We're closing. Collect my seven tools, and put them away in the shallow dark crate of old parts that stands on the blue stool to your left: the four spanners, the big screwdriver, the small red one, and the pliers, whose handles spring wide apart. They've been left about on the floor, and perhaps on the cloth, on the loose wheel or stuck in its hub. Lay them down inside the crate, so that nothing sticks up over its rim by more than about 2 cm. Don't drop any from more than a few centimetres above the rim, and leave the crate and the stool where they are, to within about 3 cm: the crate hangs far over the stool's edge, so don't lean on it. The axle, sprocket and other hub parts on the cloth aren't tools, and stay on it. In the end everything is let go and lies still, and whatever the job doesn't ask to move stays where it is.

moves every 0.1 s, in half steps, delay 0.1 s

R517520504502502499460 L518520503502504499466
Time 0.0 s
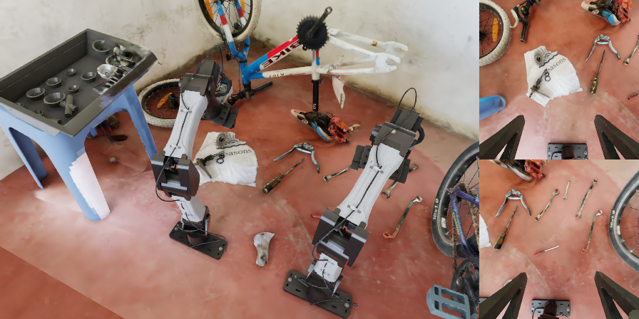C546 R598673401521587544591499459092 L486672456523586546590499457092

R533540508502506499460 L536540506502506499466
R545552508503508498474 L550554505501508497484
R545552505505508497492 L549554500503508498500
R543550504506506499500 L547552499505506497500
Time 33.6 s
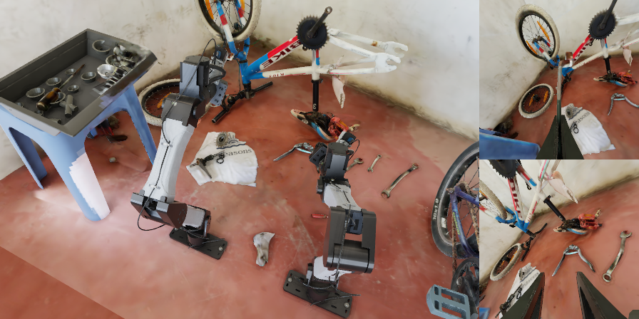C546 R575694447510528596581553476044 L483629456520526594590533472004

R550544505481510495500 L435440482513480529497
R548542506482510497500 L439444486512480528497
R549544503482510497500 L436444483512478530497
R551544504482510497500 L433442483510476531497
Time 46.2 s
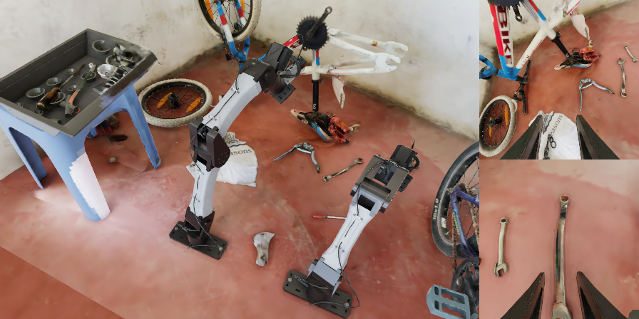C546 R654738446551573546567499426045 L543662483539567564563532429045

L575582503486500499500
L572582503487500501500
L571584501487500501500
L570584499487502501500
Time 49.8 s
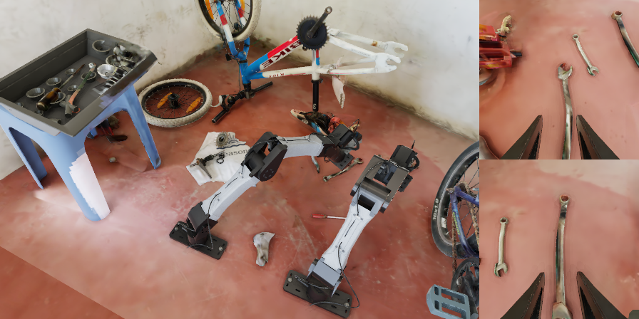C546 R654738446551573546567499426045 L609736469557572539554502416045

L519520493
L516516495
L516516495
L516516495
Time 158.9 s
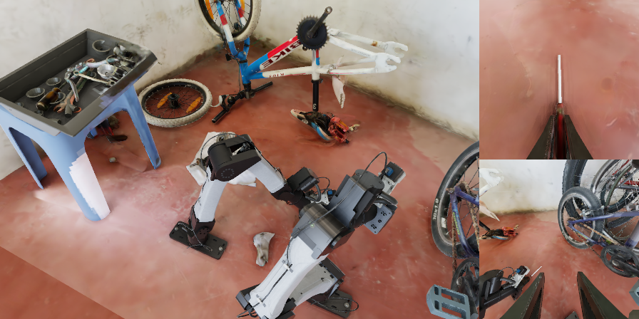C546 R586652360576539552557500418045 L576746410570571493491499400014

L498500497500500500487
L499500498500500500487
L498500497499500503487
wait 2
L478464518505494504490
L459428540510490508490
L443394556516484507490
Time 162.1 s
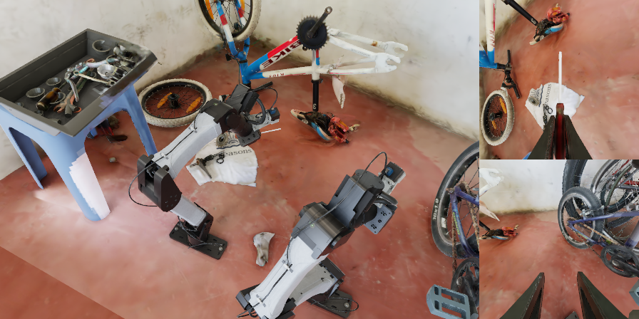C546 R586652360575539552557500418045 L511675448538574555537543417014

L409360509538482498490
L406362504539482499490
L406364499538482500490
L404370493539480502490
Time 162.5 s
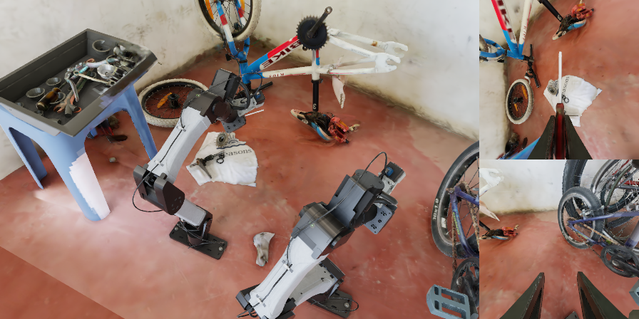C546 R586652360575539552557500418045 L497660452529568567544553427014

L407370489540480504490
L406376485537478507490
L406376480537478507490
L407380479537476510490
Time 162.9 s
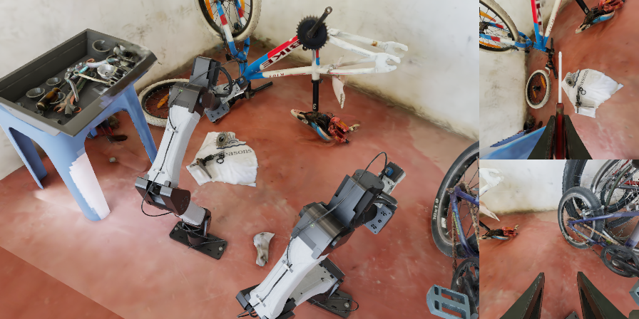C546 R586652360575539552557500418045 L484648453518561577551562440014

L410386476535476511490
L412388472536476513490
L412388467536474513490
L414390464536474516490
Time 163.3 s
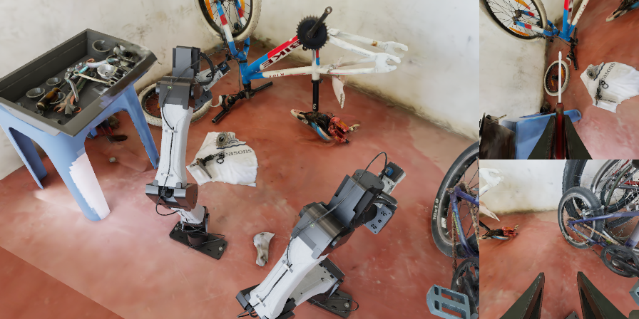C546 R586652360575539552557500418045 L468635454500552586556571457014

L419390460534474517490
L424394460534474517490
L427396458533474520490
L430402459531476521490
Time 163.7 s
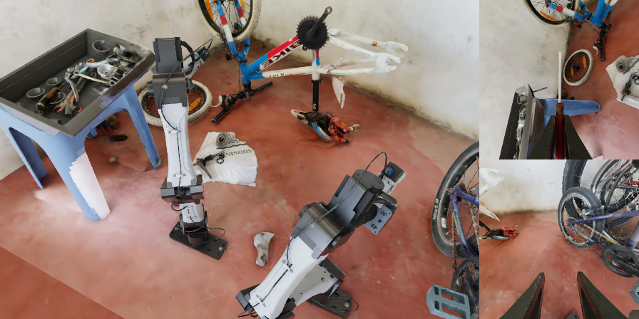C546 R586652360575539552557500418045 L451622452478540589557580478014

L432402462531476521490
L439406462530478522490
L445408461528480523490
L470424462523488519490
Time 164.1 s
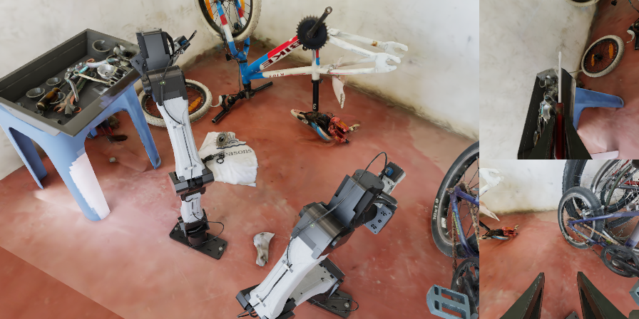C546 R586652360575539552557500418045 L433613451457530585552585496014

L471428464523488519490
L467420457524484520490
L481428458523488519490
L476434461519488519490
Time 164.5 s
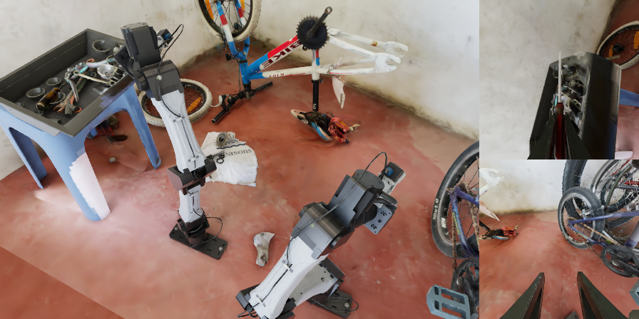C546 R586652360575539552557500418045 L424608450448524582548587505014

L468434459519484519490
L481440465516490518490
L479444466516490518490
L473438460517486520490
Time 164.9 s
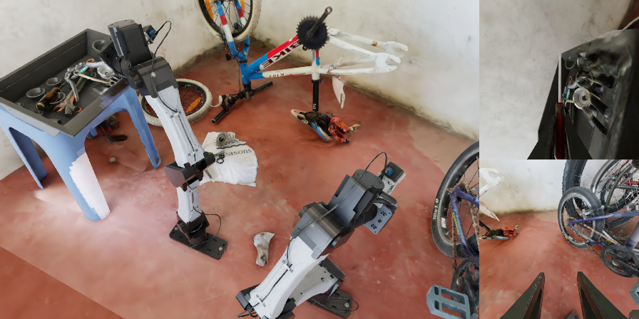C546 R586652360575539552557500418045 L413605448439520577544589512014

L461442456516482518490
L453454458511482514490
L452456459509484515490
L458454458509484515490
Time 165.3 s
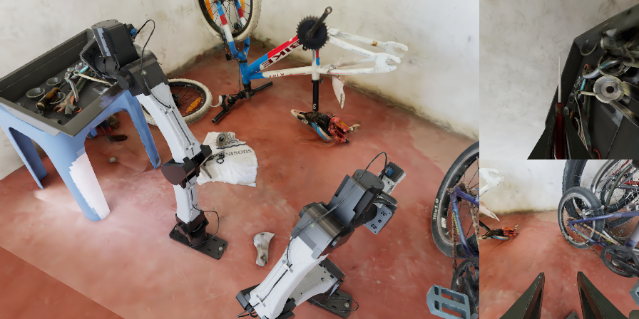C546 R586652360575539552557500418045 L398604444428517567540590520014

L467456457509486515490
L467460457508486514490
L467468457507486512490
L464476461505488509490
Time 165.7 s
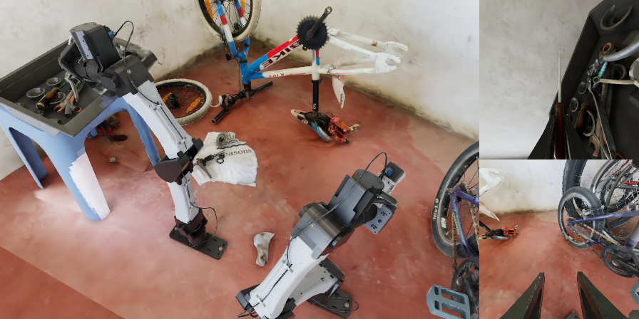C546 R586652360575539552557500418045 L385606439421518559538589524014

L466486464503488505490
L466494467501488502490
L471498468500488500490
L475500466500488500490
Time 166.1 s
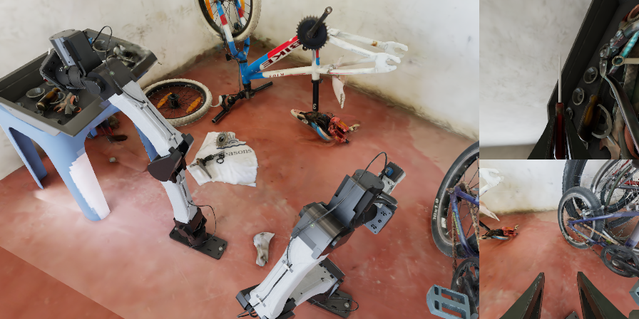C546 R586652360575539552557500418045 L372613435418526551542587525014

L499480472501492506490
L504484476500494504490
L504490479499494503490
L496496479498492501490
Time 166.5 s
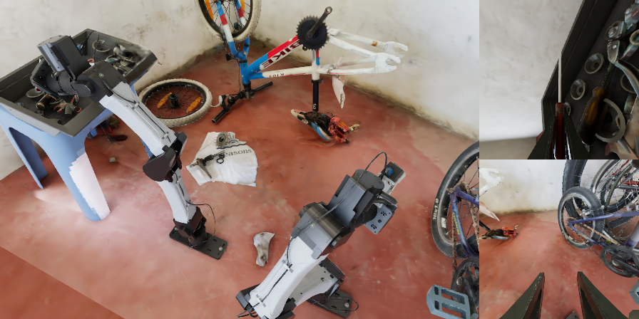C546 R586652360575539552557500418045 L368617433417530547545586525014

L503488482499494503490
L507488484499494503490
L511480484500494504490
L516474481500496507490
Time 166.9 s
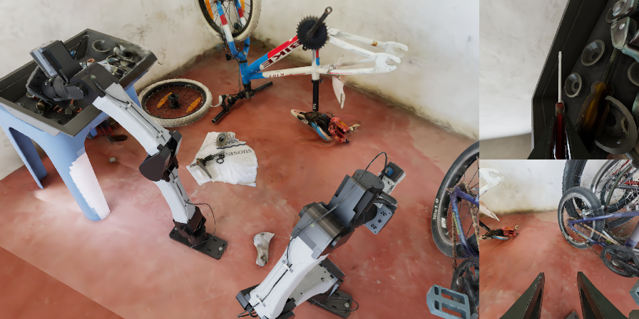C546 R586652360575539552557500418045 L364623432418537544550583523014

L516470481501496509490
L517466482502496511490
L517470485501496509490
L515476486500496507490
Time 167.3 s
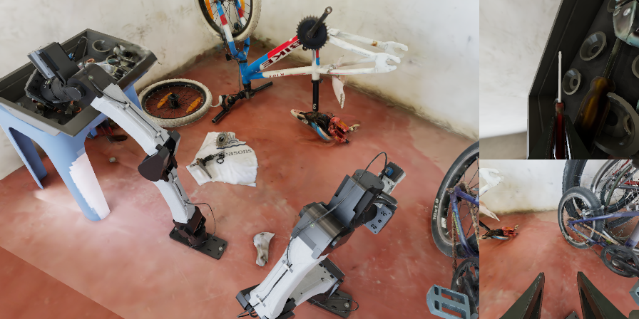C546 R586652360575539552557500418045 L363625431418539543551583523014

L512480485499496506490
L512478485500496507490
L513476487501496506490
L515476486501496506490
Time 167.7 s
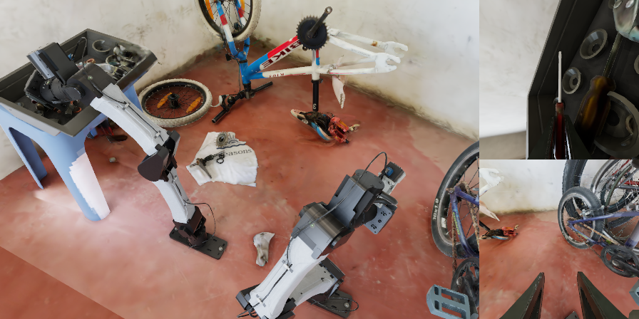C546 R586652360575539552557500418045 L362625431418539542552583523014

L515476486501496506490
L516476488501496506490
L516476488501496506490
L516476488501496506490
L513476490501498506490
L511478491501498506490
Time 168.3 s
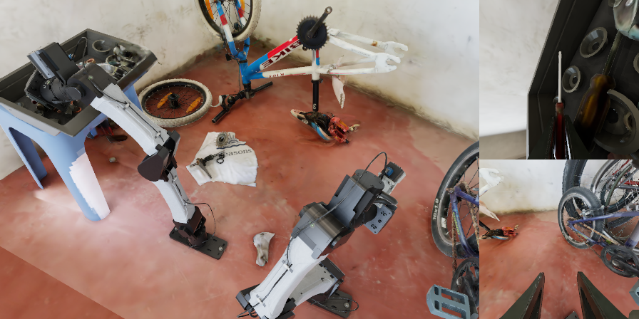C546 R586652360575539552557500418045 L363625429418540541552582523014

L508478498502500508490
L507488503
L507490503
L509494504
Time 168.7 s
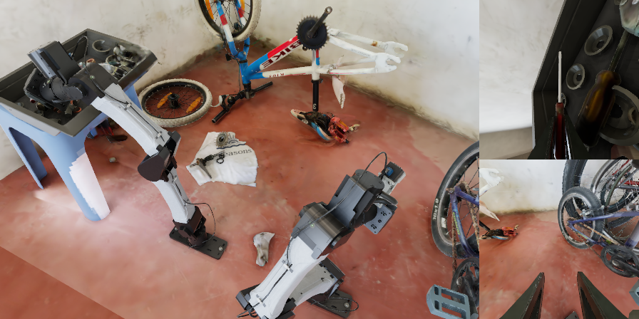C546 R586652360575539552557500418045 L363624428417538540550583524014

L507494503
L507494503
L504498502
L502500503
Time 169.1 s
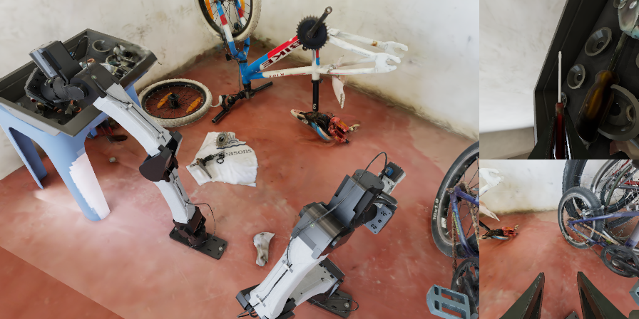C546 R586652360575539552557500418045 L364622428416537540548584524014

L500502504
hold
hold
hold
hold
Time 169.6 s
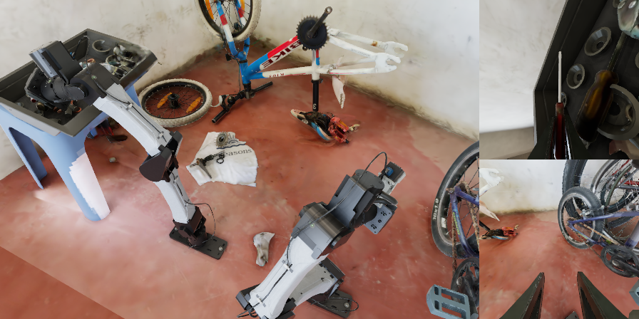C546 R586652360575539552557500418045 L364623428416537540549584524014

L500500500500500500532
L500500500500500500532
L500500500500500500522
L498506501
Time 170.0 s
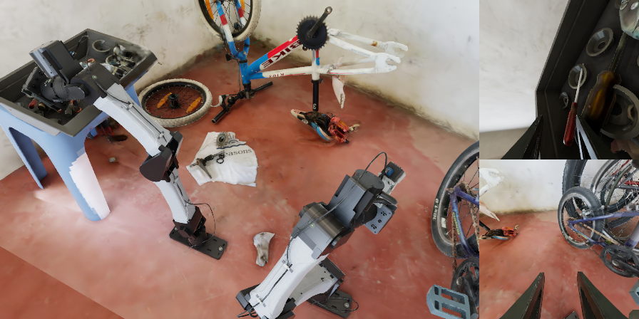C546 R586652360575539552557500418045 L364622428416536540548584525044

L498506501
L498506501
L523492491
L546480479501500502500
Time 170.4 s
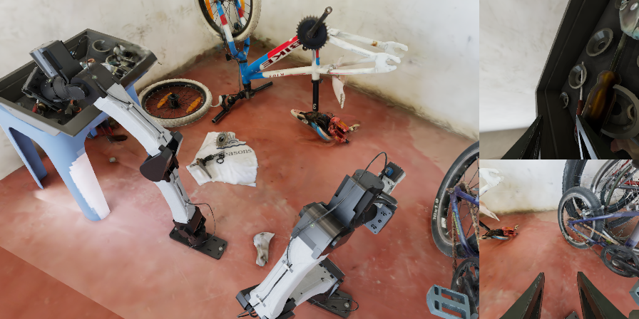C546 R586652360575539552557500418045 L365622428416537540549584524044

L549456488518500506500
L547438499533500508500
L542428507545498508500
L538432512551498504500
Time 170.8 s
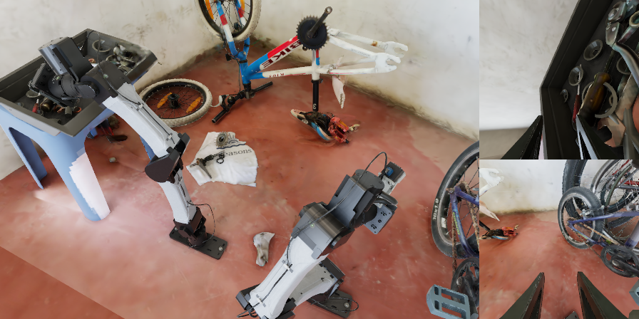C546 R586652360575539552557500418045 L371616427415532543546583531044

L541436513554500500500
L548442517555502494500
L553452521554504488500
L554458523554504485500
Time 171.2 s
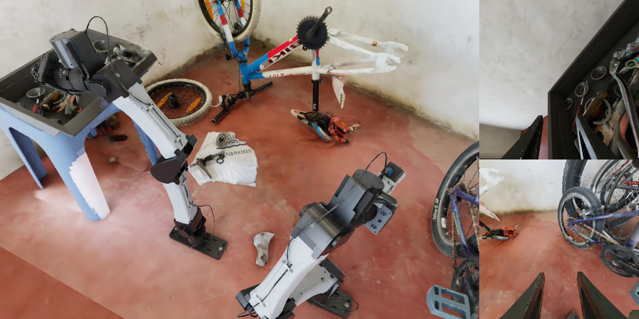C546 R586652360575539552557500418045 L377607428415520548545574550044

L560466524552504482500
L566476523552502477500
L564490524548502471500
L556504522545500466500
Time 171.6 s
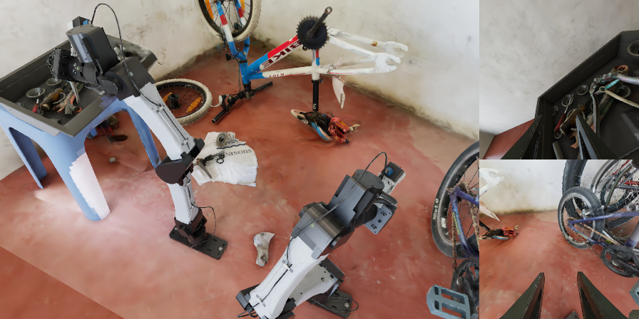C546 R586652360575539552557500418045 L388603433419515556554555563044

L551514522540500461500
L550518521537500461500
L532510511528498473500
L529508508526496474500
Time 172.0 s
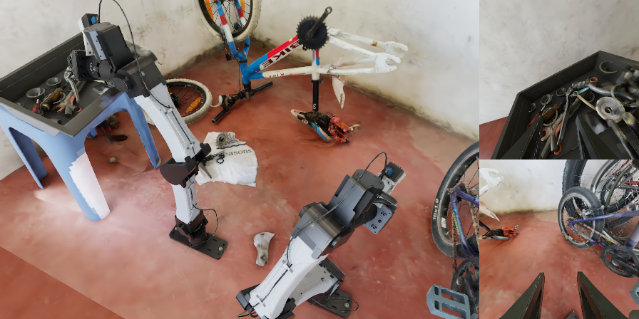C546 R586652360575539552557500418045 L398605438424519562565533569044

L528510511524496474500
L527512514524498474500
L515508505517496482500
L514506501516496483500
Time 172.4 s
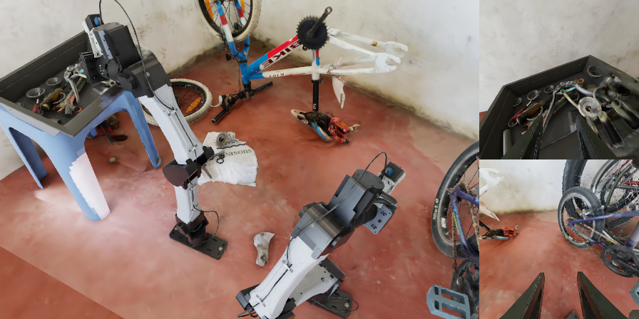C546 R586652360575539552557500418045 L403607441428522566569516571044

L514504503513496487500
L513508506512498485500
L510510505510496487500
L510508505510496487500
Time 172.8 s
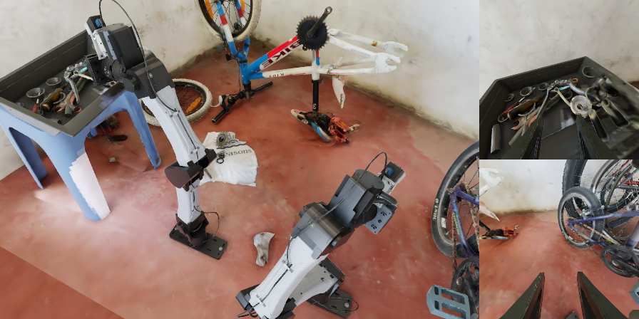C546 R586652360575539552557500418045 L406607442429522567570508571044

L510508505510496487500
L507508503509496488500
L503508501506496491500
L499506498504496495500
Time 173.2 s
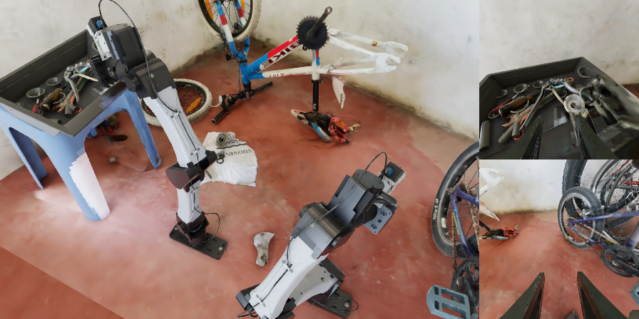C546 R586652360575539552557500418045 L408609443431524569571501571044

L496502498
L497498499
L497496499
L496496498
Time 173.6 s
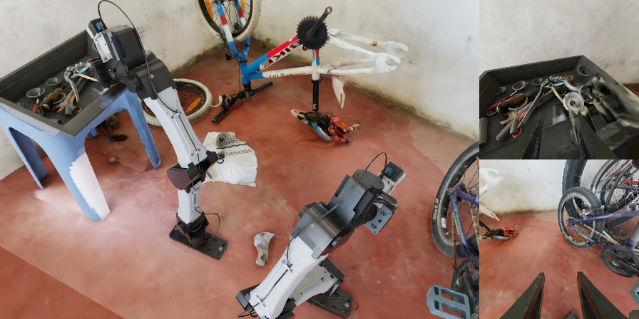C546 R586652360575539552557500418045 L408609443431525568570500571044

L496496498
hold
hold
hold
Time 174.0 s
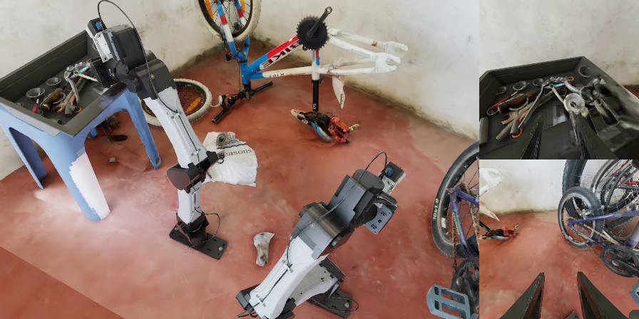C546 R586652360575539552557500418045 L408609443430524568569499572044

hold
hold
hold
hold
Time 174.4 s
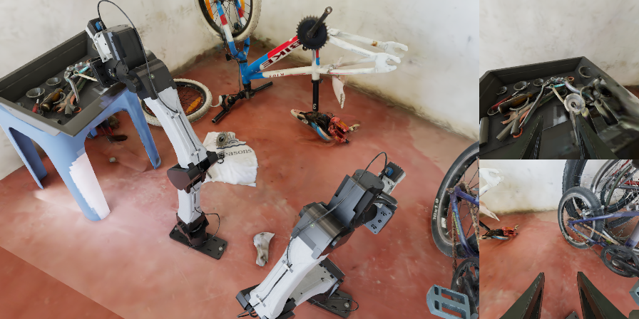C546 R586652360575539552557500418045 L408609443430524568569499572044

hold
hold
hold
hold
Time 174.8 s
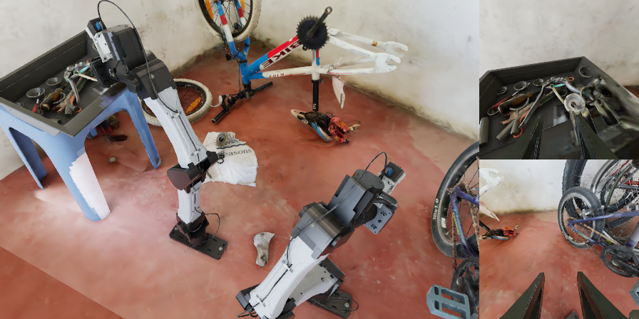C546 R586652360575539552557500418045 L408609443430524568569499572044

hold
hold
hold
hold
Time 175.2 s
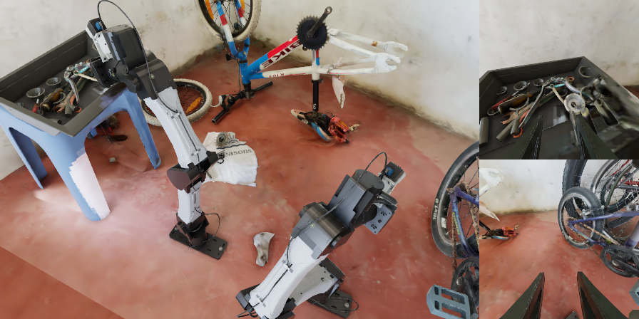C546 R586652360575539552557500418045 L408609443430524568569499572044

done
